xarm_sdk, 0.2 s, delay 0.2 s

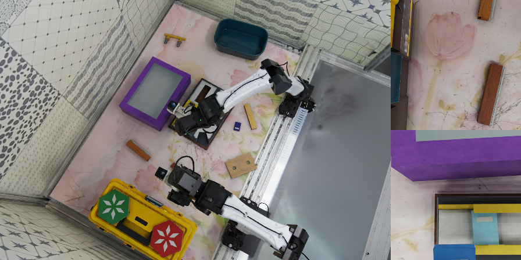R 372 54 111, 51 -4 -86, -8 -100 0, 26. L 272 297 206, 52 1 -85, 0 -100 -1, 66. Camera 158 376 1189, 14 -28 -95, -89 -45 0
right.set_servo_cartesian([371.7, 54.5, 110.8, 179.9, -31.0, -4.6])
right.set_gripper_position(251)
left.set_servo_cartesian([271.6, 297.0, 205.5, -179.6, -31.4, -0.1])
left.set_gripper_position(640)

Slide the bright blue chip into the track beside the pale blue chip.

right.set_servo_cartesian([397.7, 51.9, 80.7, 180.9, -31.3, -5.5])
right.set_gripper_position(0)
left.set_servo_cartesian([271.5, 297.1, 205.4, -179.6, -31.4, -0.1])
left.set_gripper_position(635)
